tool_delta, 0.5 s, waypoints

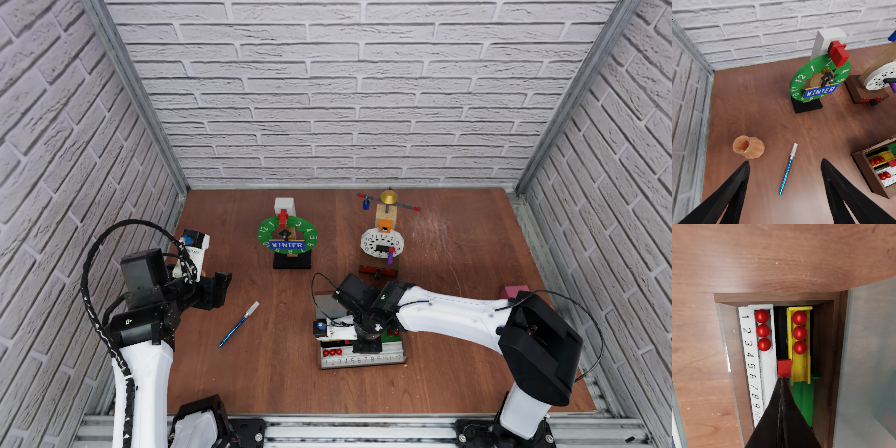R 42 833 306, -26 96 8, -6 -9 99, 0. L -268 657 381, 17 63 76, 98 -2 -21, 72. Camera 896, 0 79 62, 100 0 0

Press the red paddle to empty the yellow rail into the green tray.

R502503506498501502501 L500500500500500500501
